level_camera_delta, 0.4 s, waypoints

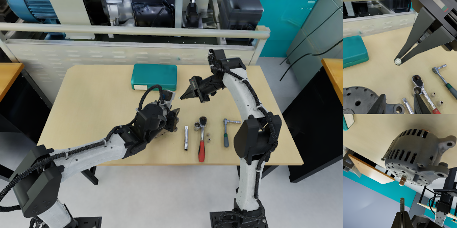R 62 621 513, -76 65 3, 33 42 -84, 3. L 21 621 454, 52 32 79, 85 -9 -52, 32. Camera 844, 2 82 57, 100 -2 0

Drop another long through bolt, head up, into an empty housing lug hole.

R489497488492498504497 L500477515506493491500
